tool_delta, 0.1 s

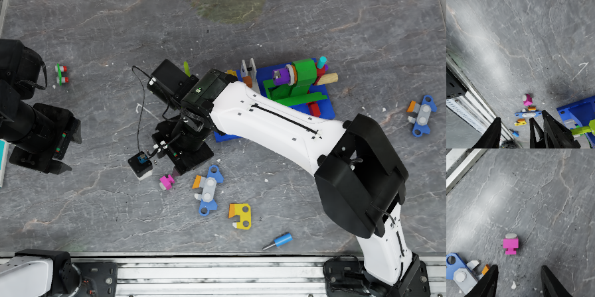R -96 736 216, -42 87 -26, -61 -6 79, 47. L -259 641 206, 16 99 0, 27 -4 96, 47. Camera 815, 1 95 32, 100 -1 0

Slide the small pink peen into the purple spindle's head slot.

R501490510505501503501 L500500500500500500501
